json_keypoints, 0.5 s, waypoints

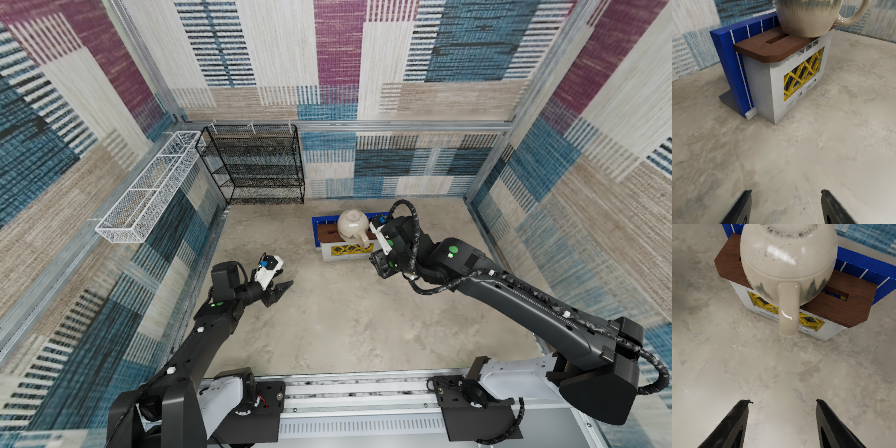R 294 -68 238, 57 28 -77, 44 -90 0, 47. L 291 215 131, 59 -67 -45, -75 -66 -1, 51. Camera -46 56 799, 63 -1 -77, -3 -100 -1
{"right": {"points": [225.5, -101.2, 330.8, 279.6, -37.5, 238.4, 309.0, -97.7, 238.3]}, "left": {"points": [220.8, 295.6, 185.3, 264.8, 192.1, 130.5, 318.1, 238.7, 131.0]}}

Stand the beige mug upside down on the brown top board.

{"done": true}
